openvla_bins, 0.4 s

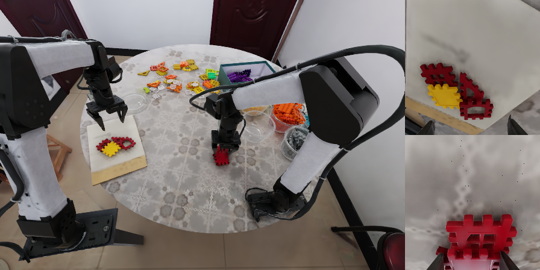R 76 70 625, -7 72 69, 100 3 7, 50. L -336 -43 593, -9 76 64, 62 -47 64, 67. Camera 563, 8 -58 -81

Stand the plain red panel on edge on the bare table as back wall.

126 119 121 136 121 133 131 128 128 128 128 128 128 182
